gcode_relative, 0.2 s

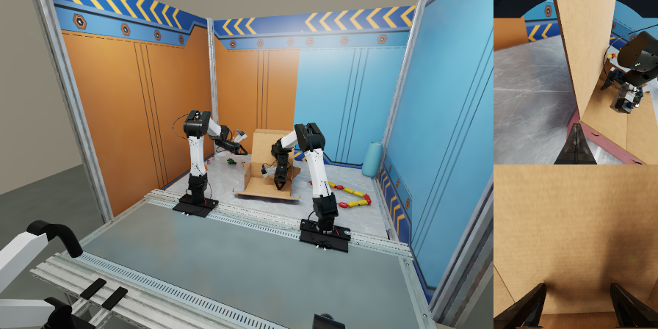R 307 -45 17, 2 3 -100, 99 12 2, 80. L 378 193 153, 38 -80 -46, -78 -55 31, 0. Camera -828 -270 634, 86 33 -39, 36 -93 0

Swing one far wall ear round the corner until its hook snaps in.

T1 G91 G1 X0.0 Y0.0 Z0.0 A0.0 B0.0 C0.0 S80.4
T2 G91 G1 X0.5 Y4.0 Z-4.6 A1.1 B7.4 C4.5 S0.0
